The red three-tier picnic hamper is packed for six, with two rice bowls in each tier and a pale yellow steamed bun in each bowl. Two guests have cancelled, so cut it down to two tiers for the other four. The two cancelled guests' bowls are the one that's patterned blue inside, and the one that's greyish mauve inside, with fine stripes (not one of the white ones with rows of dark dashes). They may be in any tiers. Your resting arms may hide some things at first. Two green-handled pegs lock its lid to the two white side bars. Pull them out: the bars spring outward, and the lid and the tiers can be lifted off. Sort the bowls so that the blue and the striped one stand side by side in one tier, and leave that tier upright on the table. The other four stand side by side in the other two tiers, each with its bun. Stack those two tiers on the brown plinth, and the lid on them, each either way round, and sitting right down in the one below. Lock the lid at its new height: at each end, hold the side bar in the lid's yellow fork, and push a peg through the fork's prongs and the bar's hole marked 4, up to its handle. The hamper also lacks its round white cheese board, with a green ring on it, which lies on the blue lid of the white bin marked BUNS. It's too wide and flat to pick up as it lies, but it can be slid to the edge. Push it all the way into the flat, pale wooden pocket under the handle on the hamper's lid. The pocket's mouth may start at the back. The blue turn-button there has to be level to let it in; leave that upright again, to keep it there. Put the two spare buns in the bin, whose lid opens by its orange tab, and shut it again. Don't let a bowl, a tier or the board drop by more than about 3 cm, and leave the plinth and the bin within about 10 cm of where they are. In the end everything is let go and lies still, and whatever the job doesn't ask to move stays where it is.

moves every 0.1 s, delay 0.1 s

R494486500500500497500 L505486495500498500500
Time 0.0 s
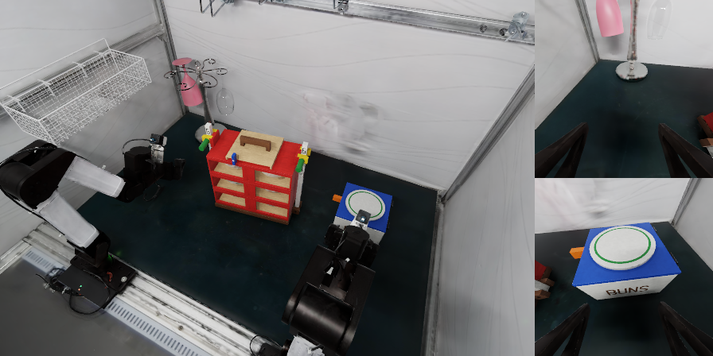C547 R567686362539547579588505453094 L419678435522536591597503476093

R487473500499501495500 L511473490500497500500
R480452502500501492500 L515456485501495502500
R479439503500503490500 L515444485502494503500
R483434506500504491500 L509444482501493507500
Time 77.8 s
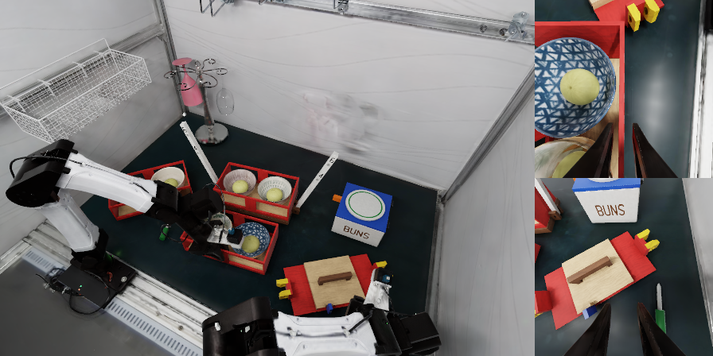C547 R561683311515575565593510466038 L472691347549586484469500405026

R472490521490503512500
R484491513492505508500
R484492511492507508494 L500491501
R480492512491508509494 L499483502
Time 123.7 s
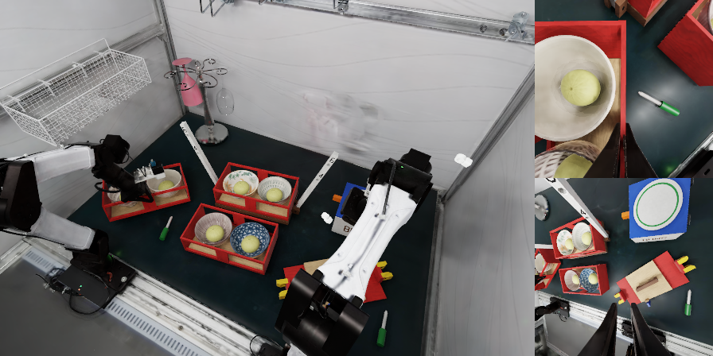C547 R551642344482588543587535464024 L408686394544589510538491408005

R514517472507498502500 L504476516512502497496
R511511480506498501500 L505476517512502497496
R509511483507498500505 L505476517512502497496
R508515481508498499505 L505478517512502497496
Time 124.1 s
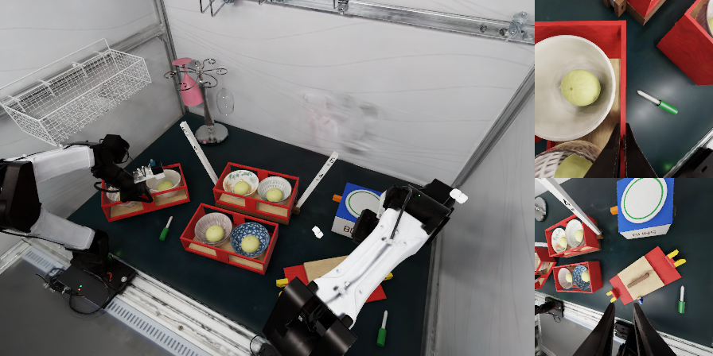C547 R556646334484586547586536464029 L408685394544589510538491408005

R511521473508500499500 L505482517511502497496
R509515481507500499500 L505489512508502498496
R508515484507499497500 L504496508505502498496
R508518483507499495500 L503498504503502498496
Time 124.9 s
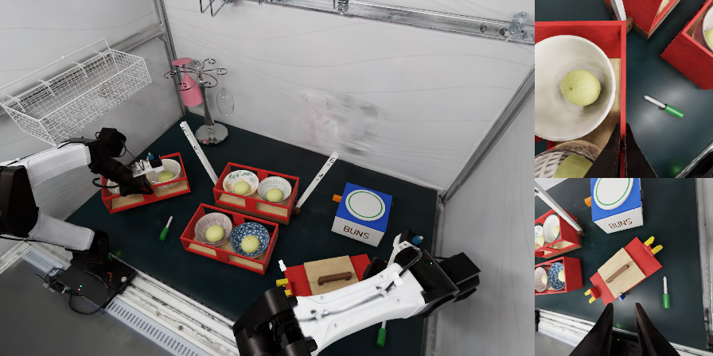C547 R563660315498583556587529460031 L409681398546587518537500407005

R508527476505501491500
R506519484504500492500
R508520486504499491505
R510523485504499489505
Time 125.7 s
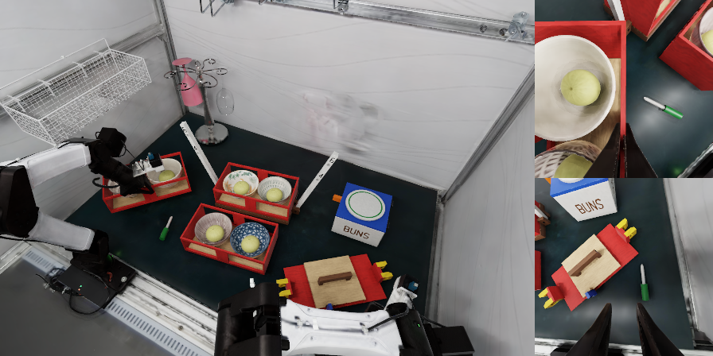C547 R567676301517581556588513455036 L409680398547587518536500407005

R511525487507498488500
R510520491506497489500
R511514496508496489500
R510512499509496490500
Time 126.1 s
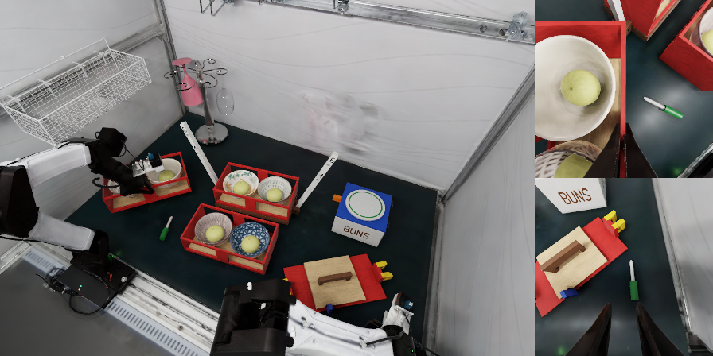C547 R570685295528576558588503453036 L409680398547587518536500407005

R508511500510497492500
R506509502509497494500
R505507503509497495500
R504505504508497496500
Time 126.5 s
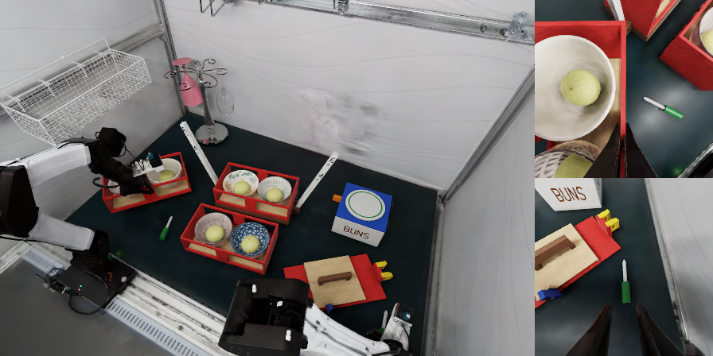C547 R572688293532572561589499454036 L409680398547587518536500407005

R502505503508498497500
R502506503509498497500
R501506503509498498500
R499504505508498500500
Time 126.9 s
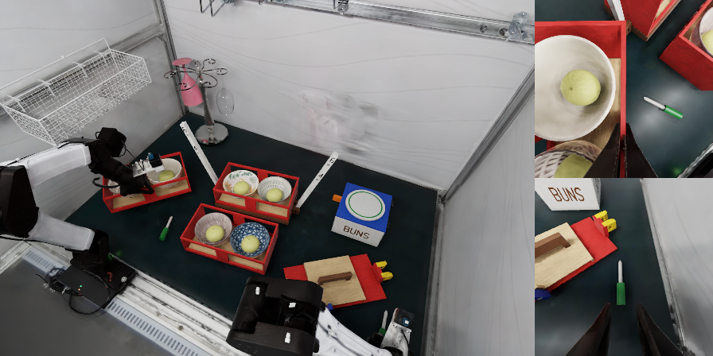C547 R574690292536568564589496455036 L409680398547587518536500407005

R499501506507498500500
R498499506506499501500
R496500506506499503500
R495501506506500504500
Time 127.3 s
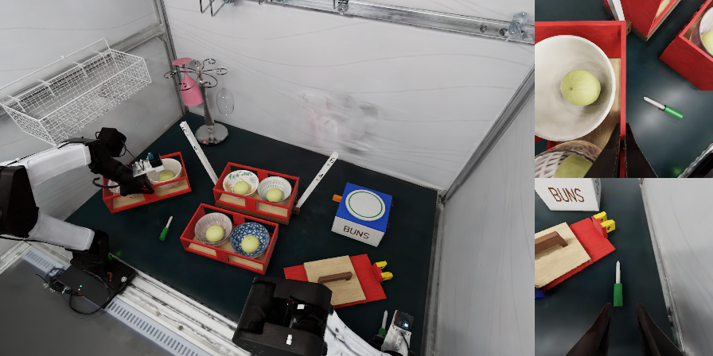C547 R574690292537567565590493456036 L409680398547587518536500407005

R495501506506500504500
R495501505505500504500
R496501504504500503500
R497500502502500502500
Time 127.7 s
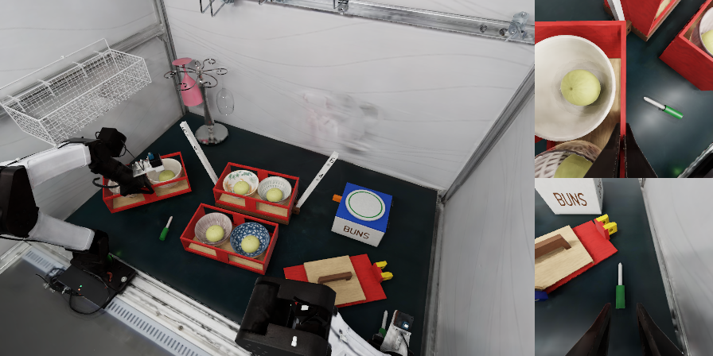C547 R574690293535565567590496456036 L409680398547587518536500407005

R497500502
R498501501
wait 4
L500492487
L499484473
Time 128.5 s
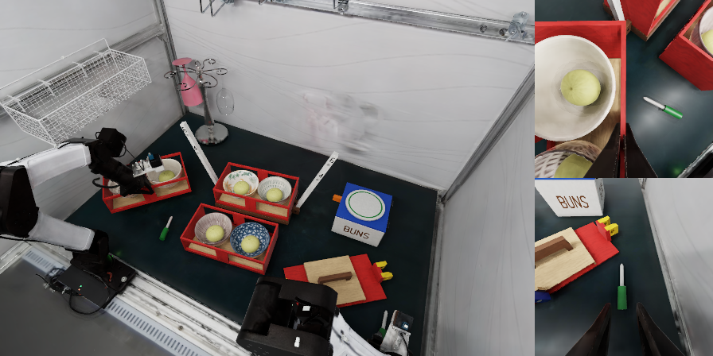C547 R573690293535564568590497456036 L409680398547587518536500407005

L501470457500504501496
L504462445498508501496
L514457444496514502496
L521452448495518502496
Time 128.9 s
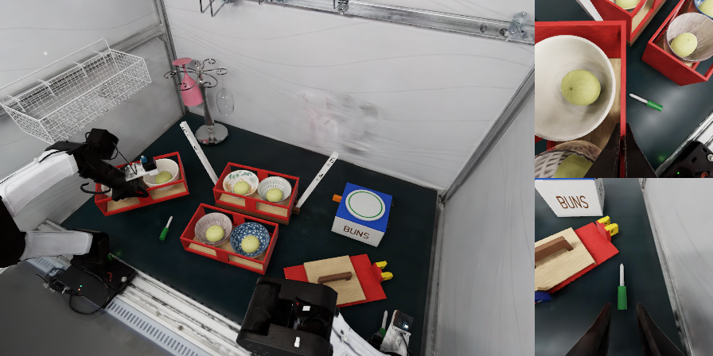C547 R573690293535564568590498456036 L411670384549586517528503404005

L528456463496517502496
L529465474497512502496
L529474481497508502496
L519484490497502504496
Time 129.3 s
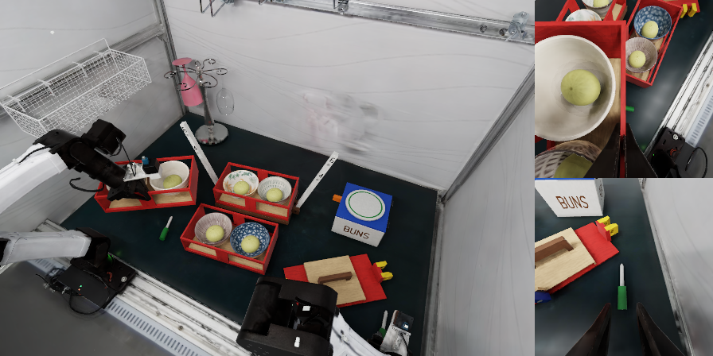C547 R573690293535564568590498456036 L422657371553585503504501400005

L521486497499500504496
L527485500501499504496
L535482501503500503496
L530483504504499501496
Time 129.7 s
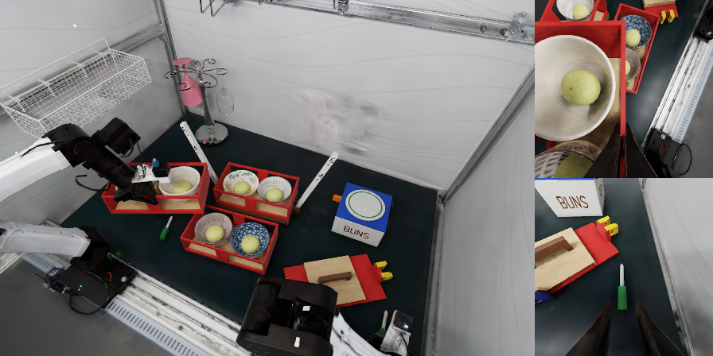C547 R573690293535564568590498456036 L430655365550587494496496400005

L532483509505497500496
L536484511506496500496
L543484511506497500496
L537485512506498498496
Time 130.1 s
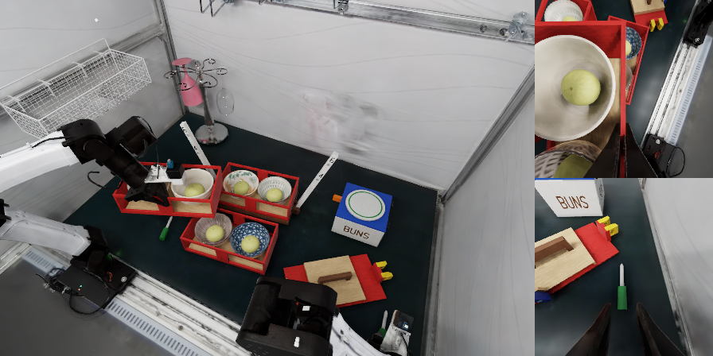C547 R573690293535564568590498456036 L440652363548587491491495401005

L539484514507497498496
L541484515507497498496
L548483514507498498496
L540486513507498497496
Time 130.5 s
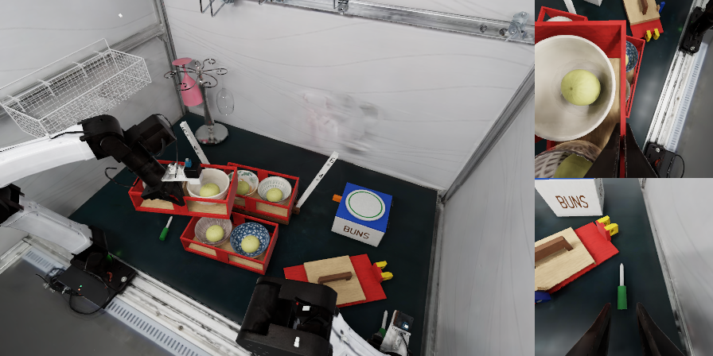C547 R573690293535564568590498456036 L453650362548587488487494401005

L540486516508497497496
L542486519508497498496
L549486520508498498496
L539489518507498498496
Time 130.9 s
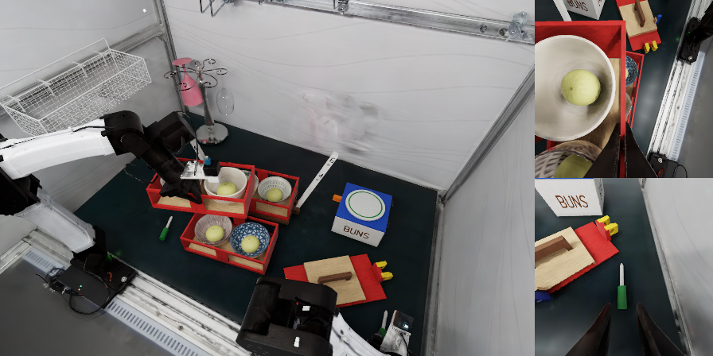C547 R573690293535565568590498456036 L465648364548587488484495401005

L537492522507498498496
L537492526507498498496
L545491531507499498496
L535492527507499498496
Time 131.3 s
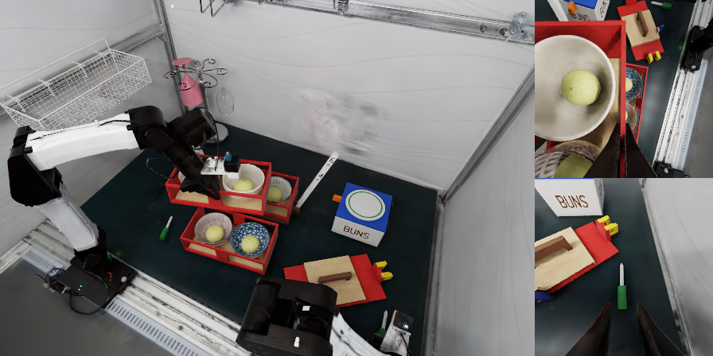C547 R573690293535565568590498456036 L476648368548587488483495402005

L530496530507501498496
L526499534507501499496
L531500542506502498496
L525500536507501498496
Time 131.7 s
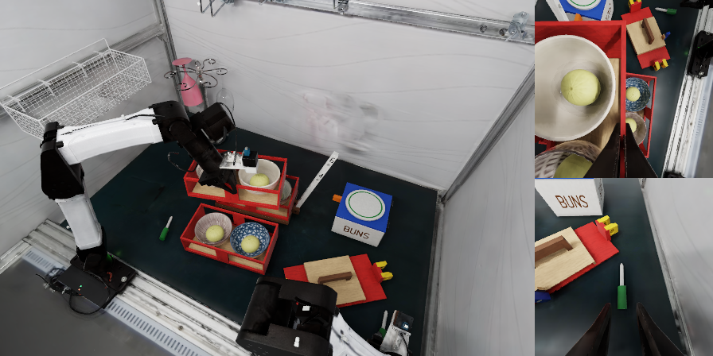C547 R573690293535565568590498456036 L484649374548587487481496402005

L518506535506503498496
L514510535506505499496
L516512539505506498496
L514509534506504498496
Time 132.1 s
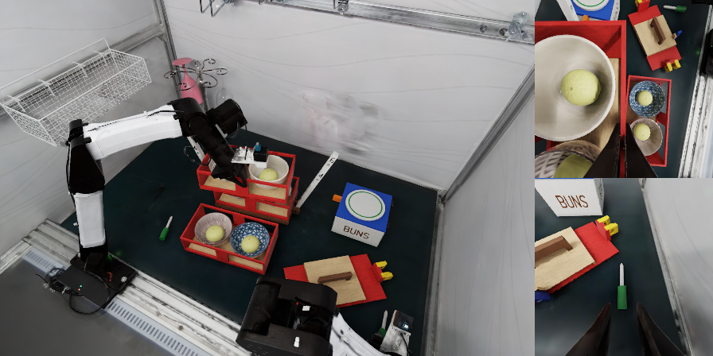C547 R573690293535565568590498456036 L489655384547587486476497403005

L510512528506504498496
L508511520505505497496
L509510518505505496496
L509512516505504496496
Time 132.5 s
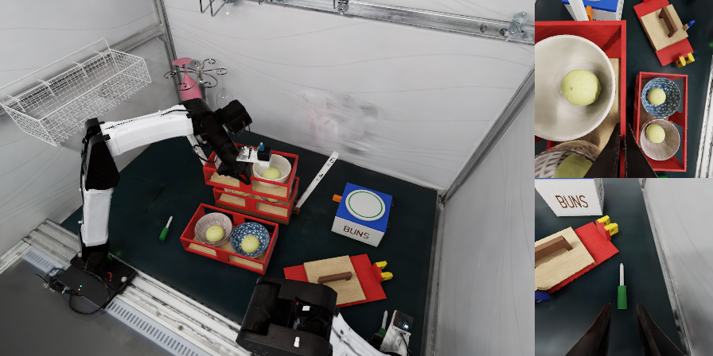C547 R573690293535565568590498456036 L490659389547587485472498404005

L507515514504502498496
L505516512504501499496
L505515510503500499496
L505513510503500499496
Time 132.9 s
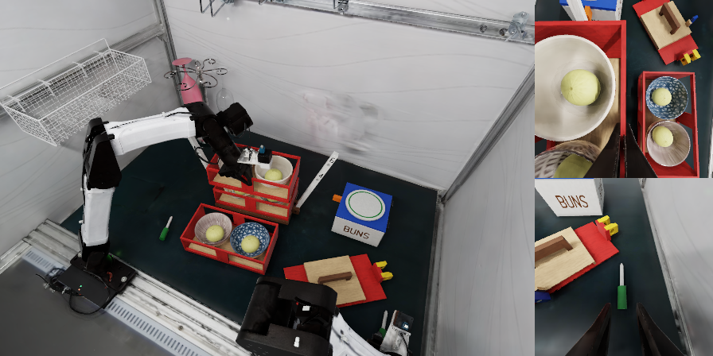C547 R573690293535565568590498456036 L490662390547587484470499405005

L505511510503499499496
L506510510503499498496
L505511510503499498496
L504509510503499499496
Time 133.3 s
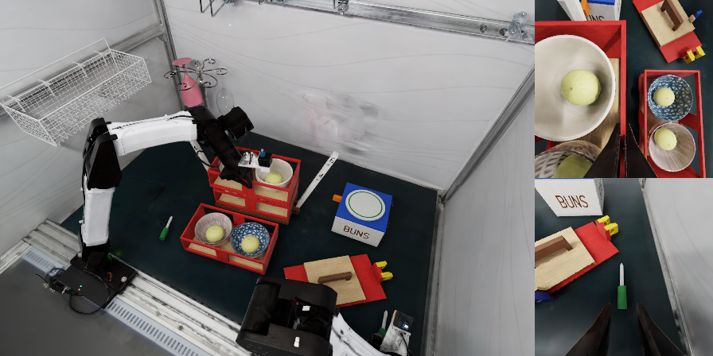C547 R573690293535565568590498456036 L490666390547587484470499405005

L504504510503499499496
L505501510503499498496
L505501510503499498496
L504501510503499499496
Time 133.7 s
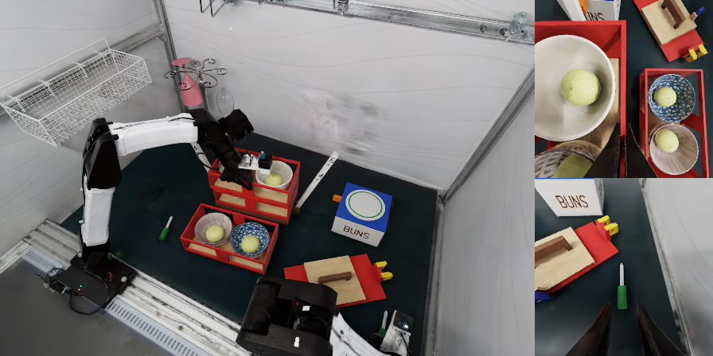C547 R573690293535565568590498456036 L490666390547587484469499405005

L504501509503499499496
L503501508
L503500507
L502499505
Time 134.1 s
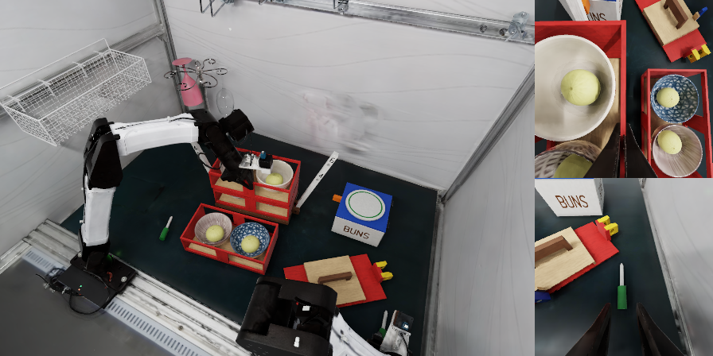C547 R573690293535565568590498456036 L491667391548586485470500405005

L501498504
L501498503
L500498503
L500498502
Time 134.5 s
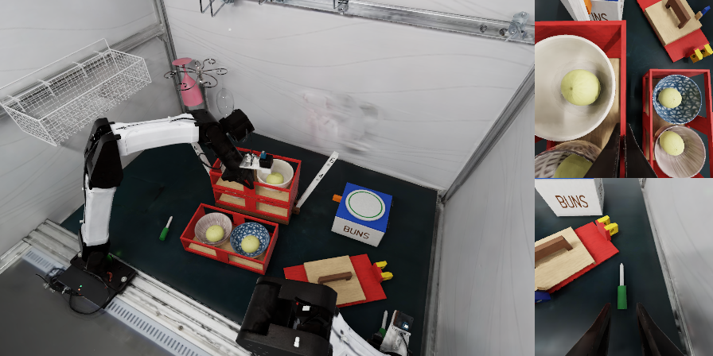C547 R573690293535565568590498456036 L491667392548587486470501405005

L501498501
L501498501
L501498501
L501497500
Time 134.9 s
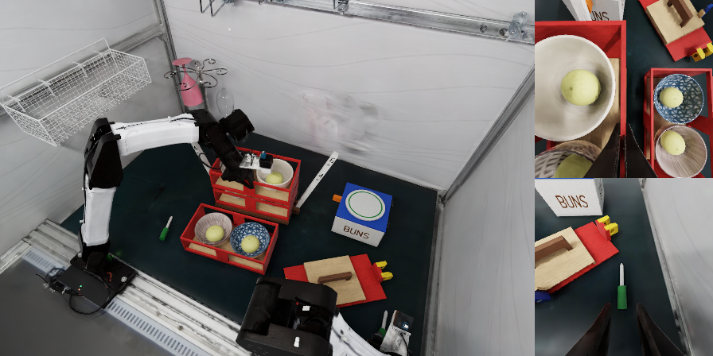C547 R573690293535565568590498456036 L491667392548587487470502405005

L501498500
hold
hold
hold
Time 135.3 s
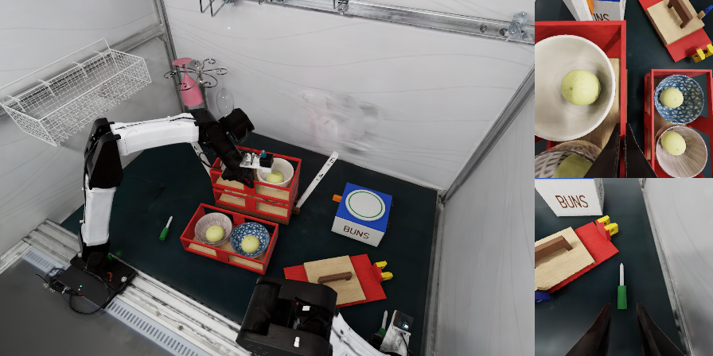C547 R573690293535565568590498456036 L491667392548587487470502405005

hold
L500503498
L500505498500499499496
L500508497
L499512496
L497511495
L496510495
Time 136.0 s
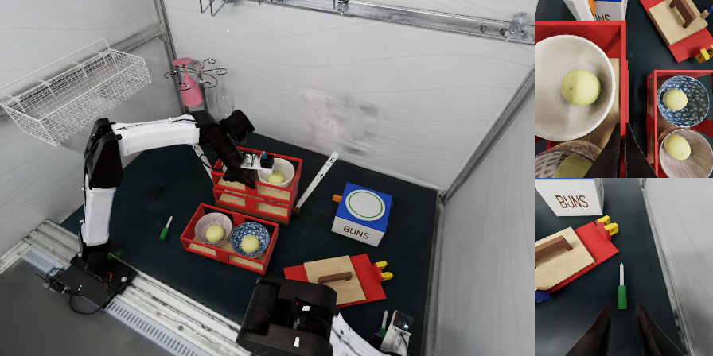C547 R573690293535565568590498456036 L492669392549586487470503405005

L497508496
L497507496
L497506496
L497506496
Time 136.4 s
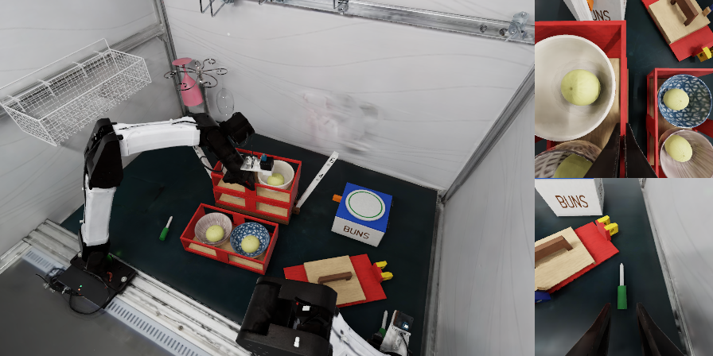C547 R573690293535565568590498456036 L492670393549586487470503405005

L497505497
L497505497
L497505497
L496505497
L496505497
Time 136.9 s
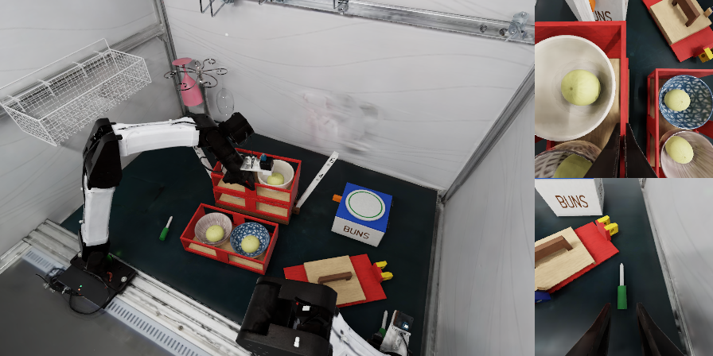C547 R573690293535565568590498456036 L492670393551585489472504404005

L496505497
L496505497
L496505497
L496505497
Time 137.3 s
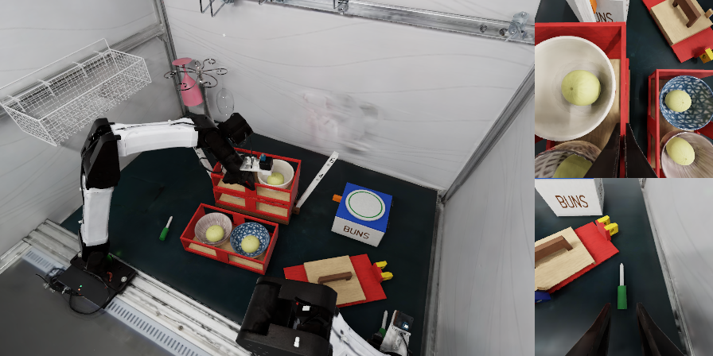C547 R573690293535565568590498456036 L492670393551585489472505404005

L496505497
L496504497
L496504497
L496504497
L496504497
L496504498
L496504497
L496504497
L496504498
L497504498
L497504498
L497504498
L497504498
L497504498
L496503496
L496502495
L496502494
L497502494498501502496
L498503495
L498505495
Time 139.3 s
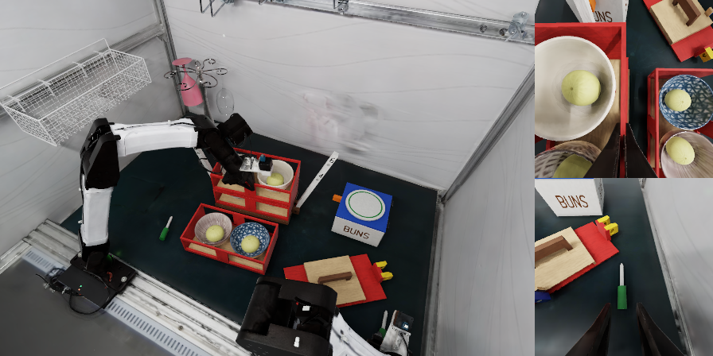C547 R573690293535565568590498456036 L491670393551585489472505404005

L498505495
L498505495
L498505496
L498505495
L498505495
L498505495
L498504496
L498504496
L499504497
L499504497
L499503495
L498501494
L498502494
L498502493
L498504494
L498505495
L498505495
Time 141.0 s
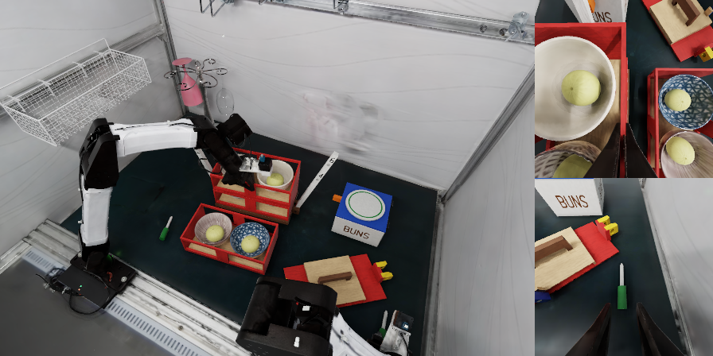C547 R573690293535565568590498456036 L491670392551585489471505404005

L498505495
L498505495
L498505495498500502496
L498505495498500502496
L498505496498500502496
L498505495498500502496
L498505495498500502496
L498504494497500502496
L498502493497500502496
L497502493497500502496
L497502492497500502496
L498504493497500502496
L498505493497500502496
L498505493497500502496
L498505493497500502496
L498505493497500502496
L498505493497500502496
L498505493497500502496
L498505493497500502496
L498505493497500502496
L498505493497500502496
L498497496497500502496
L497490498497499502496
L498482498497499502496
L499475501
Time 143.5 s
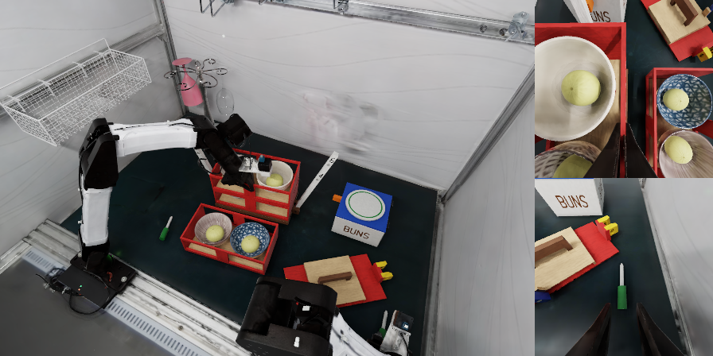C547 R573690293535565568590498456036 L491670392549586487471503404005

L500471502
L501468503
L503475504501500497496
L505482505502501495496
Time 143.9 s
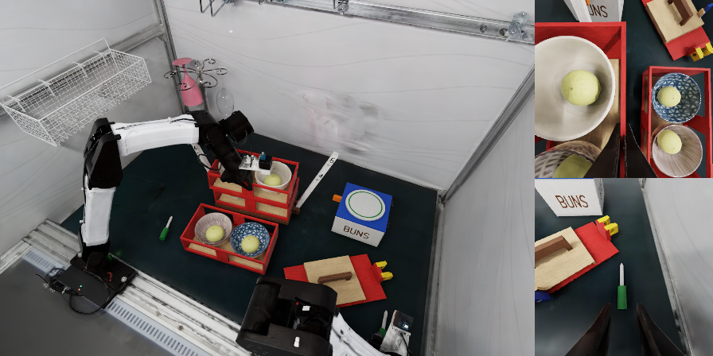C547 R573690293535565568590498456036 L489668390545588484472496404005

L507487506504501494496
L509488509505500493496
L509491509505500493496
L509493509506500494496
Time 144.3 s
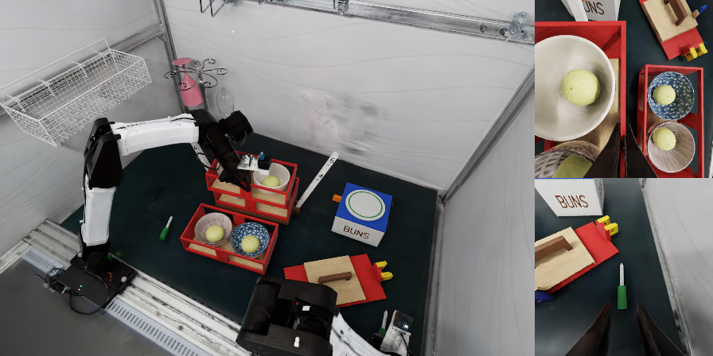C547 R573690293535565568590498456036 L488668390545588482472495404005

L509496509506500494496
L509495509506500494496
L510495509505500495496
L510495509505500495496
